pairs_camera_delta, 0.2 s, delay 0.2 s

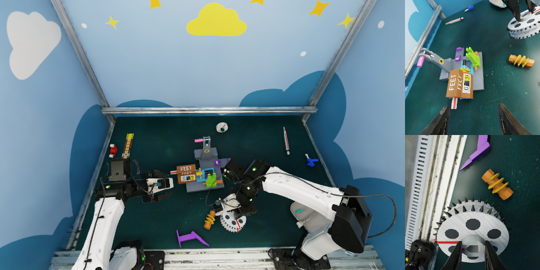R 123 294 766, -22 78 59, -32 -63 71, 29. L -131 184 764, 74 5 67, 15 96 -24, 59. Camera 906, 2 -63 -78

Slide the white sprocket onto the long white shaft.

R: position x=-42 y=-46 z=-6 rotation rx=-15.4 ry=-0.5 rz=+17.8 grip=-29 | L: position x=+28 y=-1 z=-20 rotation rx=+11.2 ry=-9.3 rz=+16.1 grip=+1
